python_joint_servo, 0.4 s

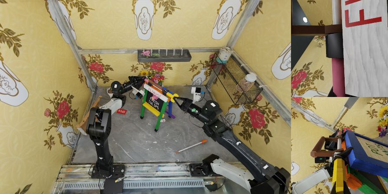R joints 25 54 47 9 -20 57, 287 -101 370, 70 72 1, 39 -36 -85, 7. L joints -13 111 78 64 57 75, 459 72 372, 31 -91 27, 27 -19 -95, 16. Camera -140 64 889, 65 0 -76, -1 -100 -1
right.servo_j([0.436, 0.951, 0.815, 0.159, -0.341, 1.001])
right.gripper.move(0.007)
left.servo_j([-0.222, 1.946, 1.353, 1.122, 0.990, 1.315])
left.gripper.move(0.016)

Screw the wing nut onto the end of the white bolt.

right.servo_j([0.428, 0.952, 0.811, 0.170, -0.350, 1.451])
right.gripper.move(0.004)
left.servo_j([-0.222, 1.945, 1.353, 1.122, 0.991, 1.315])
left.gripper.move(0.014)
